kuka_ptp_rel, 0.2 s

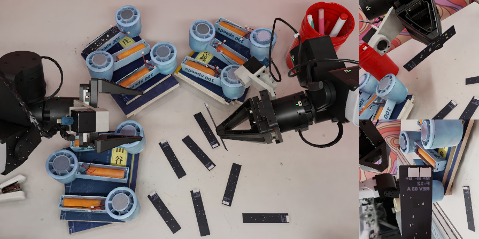R joints 13 88 56 -46 -67 11, 240 -91 170, -12 92 -37, 10 -36 -93, 19. L joints -16 83 37 20 69 57, 264 65 188, 5 -99 -16, -85 4 -53, 74. Camera -2 -3 711, 44 -2 -90, -2 -100 1

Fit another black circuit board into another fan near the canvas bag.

R: PTP_REL {A1 2.86, A2 -1.59, A3 -6.78, A4 22.71, A5 -4.18, A6 19.70}
R: GRIP(0.0)
L: PTP_REL {A1 -2.70, A2 3.08, A3 -2.86, A4 18.84, A5 -1.40, A6 4.66}
L: GRIP(74.0)
